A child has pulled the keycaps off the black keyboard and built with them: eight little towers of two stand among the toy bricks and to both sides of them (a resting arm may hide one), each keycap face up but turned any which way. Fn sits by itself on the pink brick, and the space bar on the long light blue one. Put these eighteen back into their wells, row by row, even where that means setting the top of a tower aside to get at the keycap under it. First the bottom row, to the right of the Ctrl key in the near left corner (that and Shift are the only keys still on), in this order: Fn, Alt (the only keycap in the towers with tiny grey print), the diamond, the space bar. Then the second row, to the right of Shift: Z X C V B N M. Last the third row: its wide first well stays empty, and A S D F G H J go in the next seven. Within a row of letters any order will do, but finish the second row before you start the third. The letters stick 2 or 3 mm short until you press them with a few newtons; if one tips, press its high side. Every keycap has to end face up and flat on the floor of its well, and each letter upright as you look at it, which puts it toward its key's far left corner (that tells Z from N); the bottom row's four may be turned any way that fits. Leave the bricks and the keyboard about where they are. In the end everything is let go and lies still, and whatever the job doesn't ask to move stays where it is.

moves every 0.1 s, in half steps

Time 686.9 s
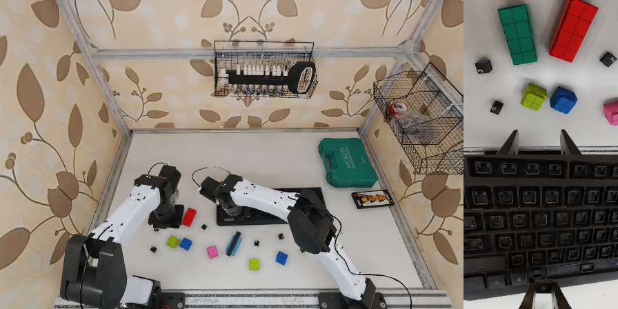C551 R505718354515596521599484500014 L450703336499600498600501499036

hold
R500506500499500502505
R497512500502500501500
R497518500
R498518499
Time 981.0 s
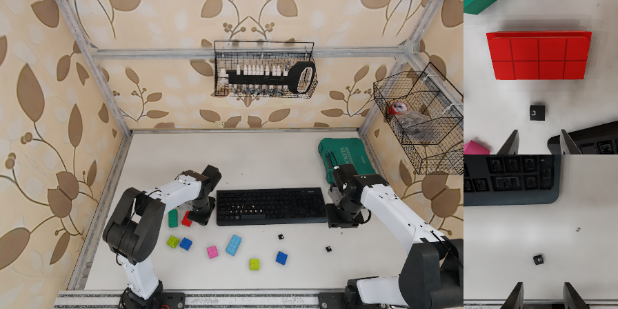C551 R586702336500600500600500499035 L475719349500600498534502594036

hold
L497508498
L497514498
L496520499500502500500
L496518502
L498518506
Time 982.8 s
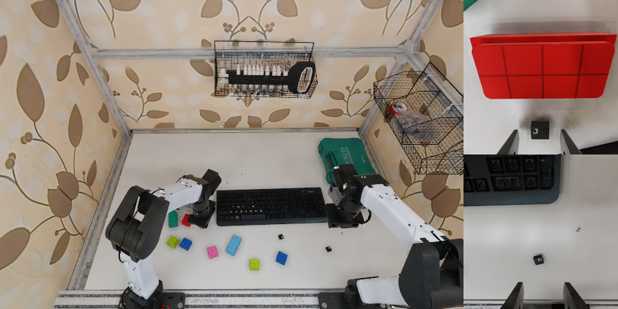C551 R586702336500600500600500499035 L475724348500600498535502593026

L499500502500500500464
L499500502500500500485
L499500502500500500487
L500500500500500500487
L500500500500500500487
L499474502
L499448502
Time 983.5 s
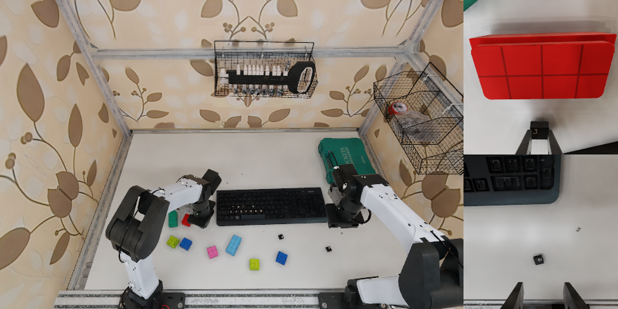C551 R586702336500600500600500499035 L474724348499600497536503593014

L499448502
L500456503
L500468497
L500474497
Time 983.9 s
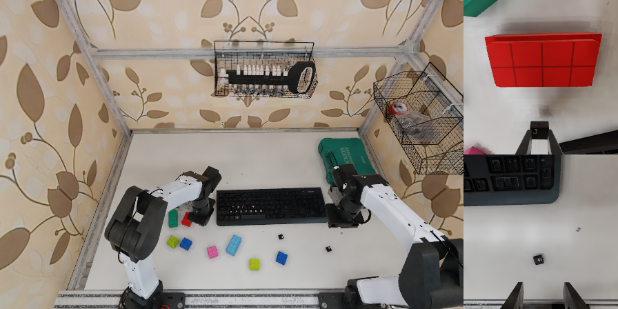C551 R586702336500600500600500499035 L474721348499600496536504593014

L500474500
L502474504
L502478504
L502486504
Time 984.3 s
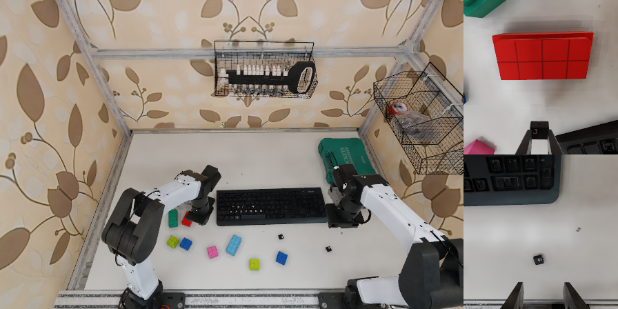C551 R586702336500600500600500499035 L474718348500600498536502593014

L502494501
hold
hold
hold
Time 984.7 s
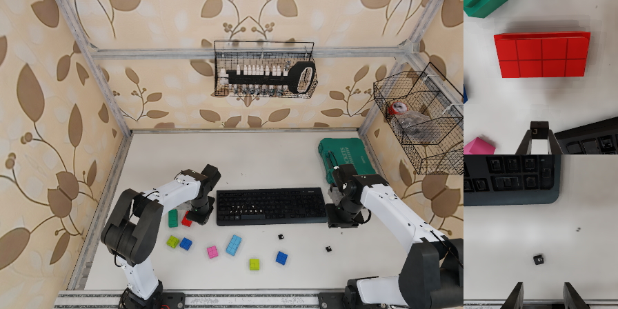C551 R586702336500600500600500499035 L474718348500600498536502593014

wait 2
L512490504502512501490
L521476508505524503490
L546472515507538507490
L566474515507548510490
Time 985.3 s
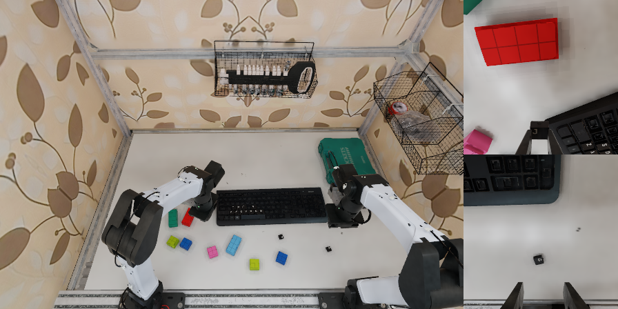C551 R586702336500600500600500499035 L479713351500600502546498589014

L577486516505554513490
L576502514503554517490
L573514515501554520490
L573516515502554521490
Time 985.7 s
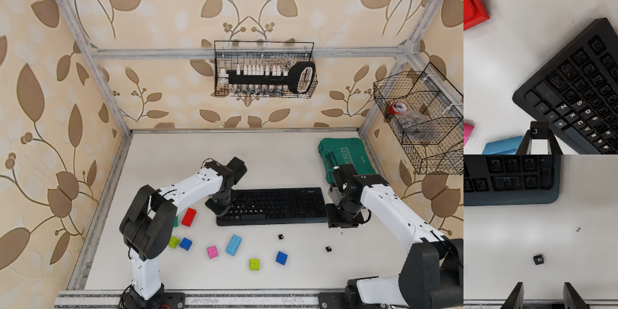C551 R586702336500600500600500499035 L494709355498600507568496573014

L573516518502554521490
L573518518504554522490
L572522519503554524490
L572526519503554524490
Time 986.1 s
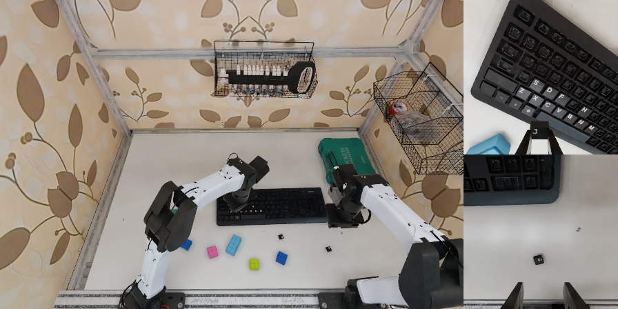C551 R586702336500600500600500499035 L508709359494599512585499553014

L569530517501554526490
L560532516501550526490
L543532508501540523490
L533534506499536522490
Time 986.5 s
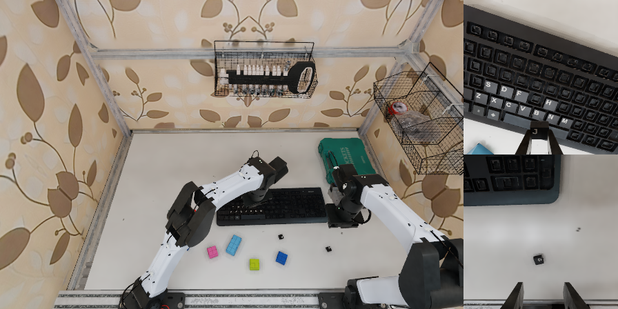C551 R586702336500600500600500499035 L519711362491598516595504532014

L524536505498532520490
L523536506499528519490
L518538503500526517490
L514536500498522516490
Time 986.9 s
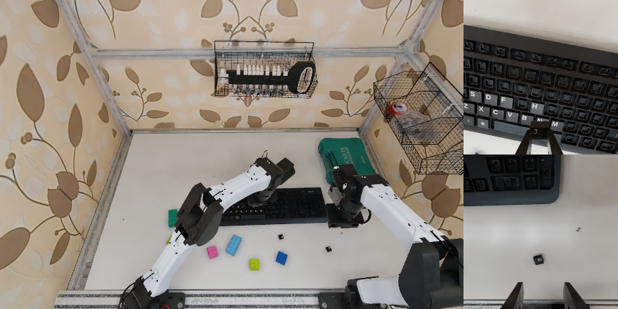C551 R586702336500600500600500499035 L523712363488598518598508520014

L513534499500520514490
L512536501500520514490
L508540499500520514490
L508544499500520514490
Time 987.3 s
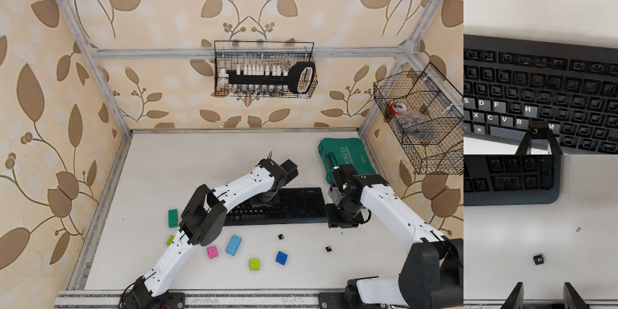C551 R586702336500600500600500499035 L525713364487597519599511513014

L507540500501518513490
L506534502500512510490
L506530502501508508490
L504526501503506507490
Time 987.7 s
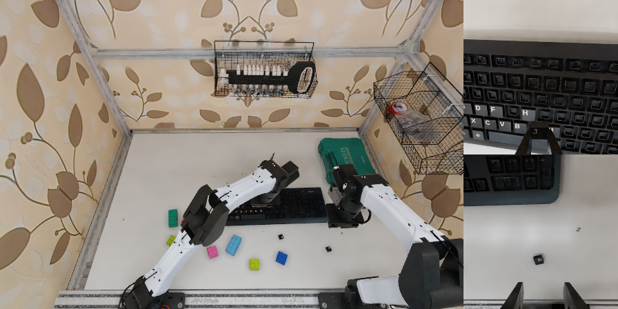C551 R586702336500600500600500499035 L526715364485597520599513507014

L503528500500504507490
L504528498500504507490
L502528497501504506490
L501518498
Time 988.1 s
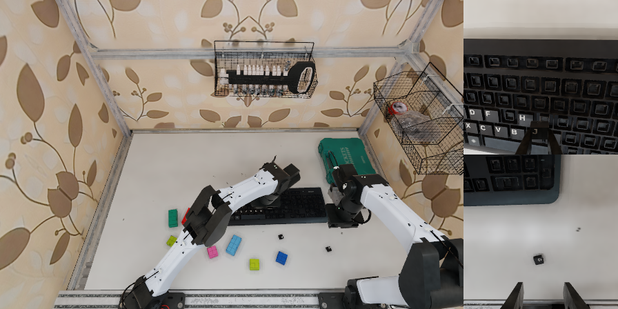C551 R586702336500600500600500499035 L526718364483597520599516505014

L500506500
hold
hold
hold
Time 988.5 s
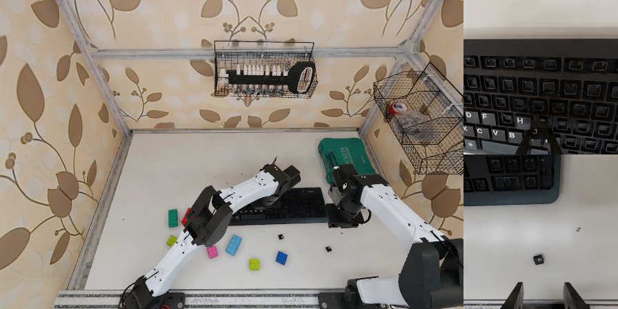C551 R586702336500600500600500499035 L526719364483596521598517505014

hold
L499496502
L499494502
L499494502
L500494500
L500494500
L502494501
L500494503
L502494501
L502494501
L502494501
L502494501
L500494503
L502494501
L502500501498500499505
L503506500
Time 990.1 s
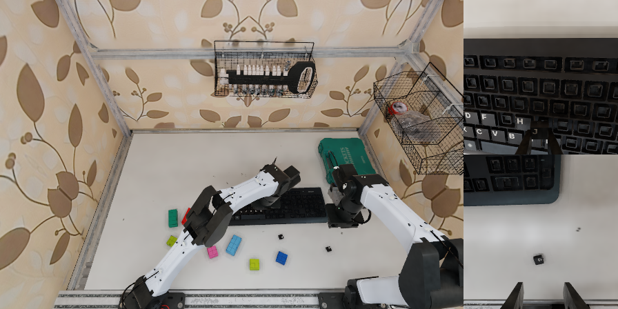C551 R586702336500600500600500499035 L526719364483596521598517505014

L503508500
L501510498
L501510498
L501510498
L501510498
L501510498
L501510498
L502510497
L501510496
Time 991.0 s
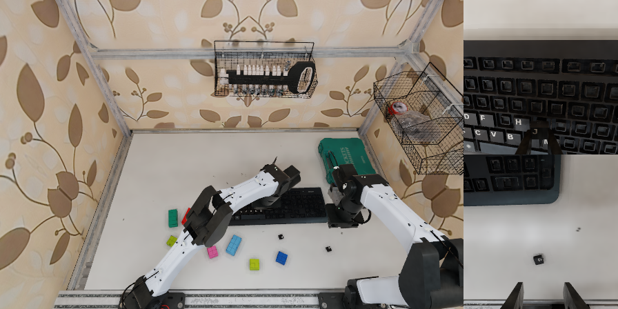C551 R586702336500600500600500499035 L526719364483596521599516505014

L501510496
L498510496
L500508497
L498506499
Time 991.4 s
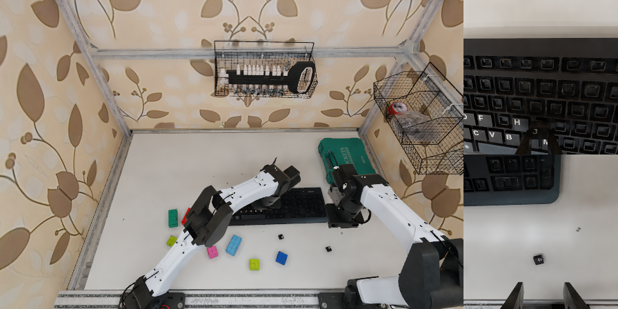C551 R586702336500600500600500499035 L526720364484596520599516504014

L498506499
L498506499
L498504499
L498504499
L498504499
L498504499
L498504499
L498504499
L498504499
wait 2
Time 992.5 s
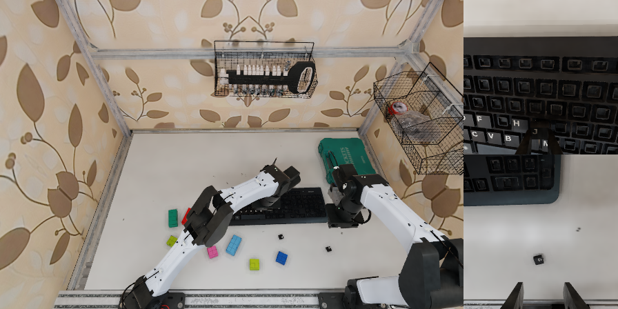C551 R586702336500600500600500499035 L526720364483597520599516504014

hold
hold
L499502502
L497504500
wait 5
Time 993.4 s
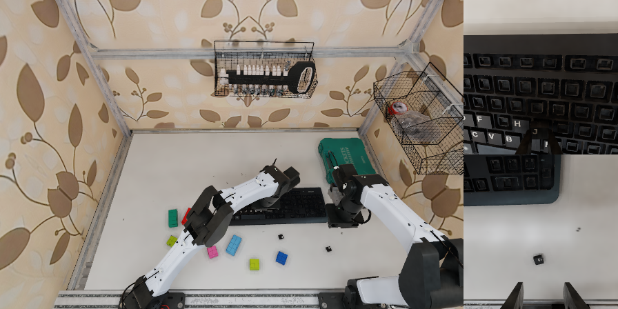C551 R586702336500600500600500499035 L526721363483596520598517504014

hold
L503498502
L502498501
L503498500
L504498498
L505498496
L505498496
L504498498
L503498500
L504498501
L504498501
L504498501
L504498501
L504498501
L504498501
L503498500
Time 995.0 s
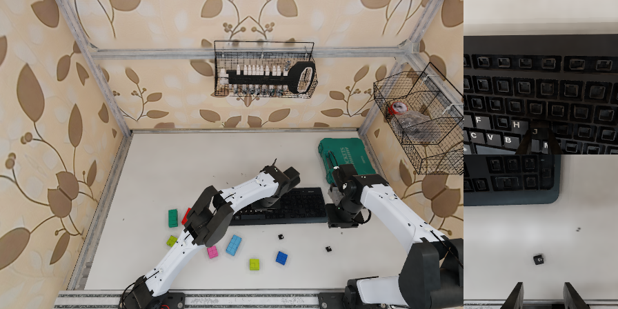C551 R586702336500600500600500499035 L526721363483596520599517504014

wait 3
L504498498
L504498498
L503500495
L502500497
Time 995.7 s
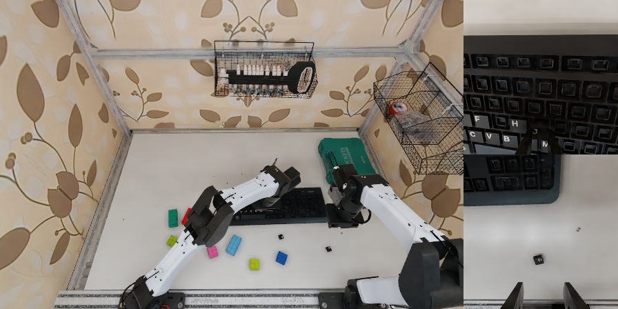C551 R586702336500600500600500499035 L527721363483597520599516505014

L502502497
L502500497
L502502497
L502502497
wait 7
L502504497
L502506497
L501508498496500495500
L501508498491500491500
L500510497488500486500
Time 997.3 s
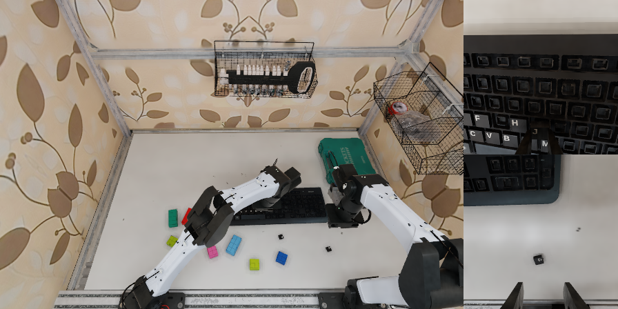C551 R586702336500600500600500499035 L527721363483596520598517505014

L498510499481502482500
L497510500477502477500
L498504499475502473500
L498504499477504474500
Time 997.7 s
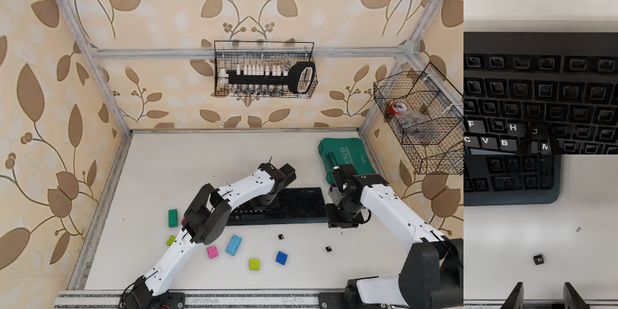C551 R586702336500600500600500499035 L526722363490599512599509504014

L501502498479504475500
L500502497486504482500
L498500499491504489500
L497500500496502492500
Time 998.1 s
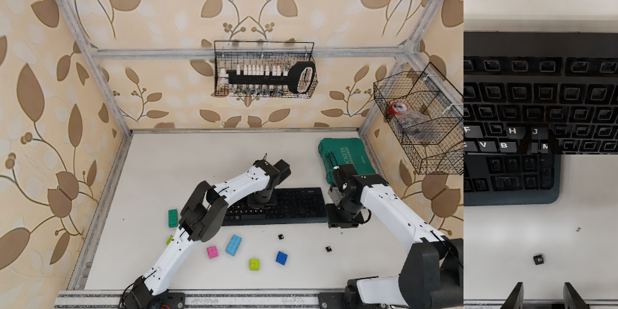C551 R586702336500600500600500499035 L526722363496600506600503504014

L497500500496502492500
L497500500496502492500
L497500500495502494500
L497500500496502495500
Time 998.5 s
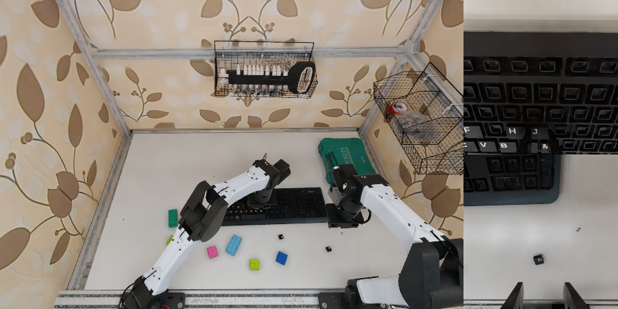C551 R586702336500600500600500499035 L526722363497600506600503504014

L497500500496502495500
L500498500498502496514
L500496500500500500500
L500496500
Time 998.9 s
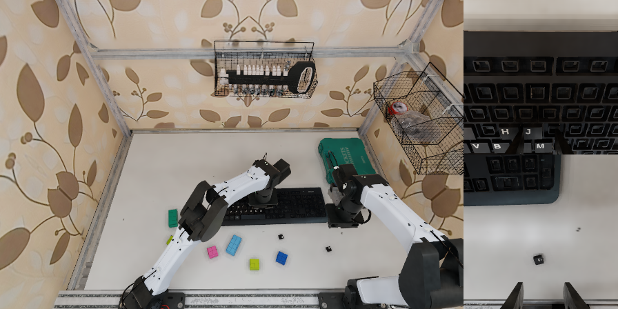C551 R586702336500600500600500499035 L528722363500600505600500503027

L493496500502500504490
L493482500502500504490
L493468500500500503494
L497468500
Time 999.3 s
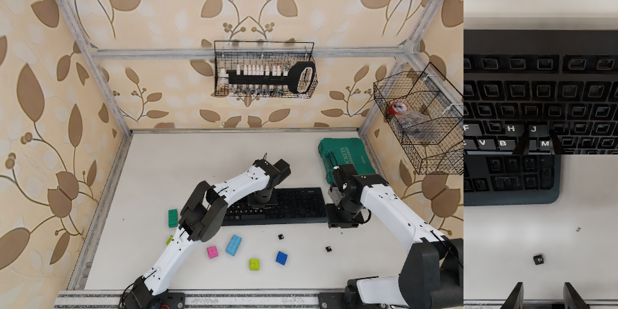C551 R586702336500600500600500499035 L527721363498600505600502503018

L499470502
L494482501
L489486502
L489486505
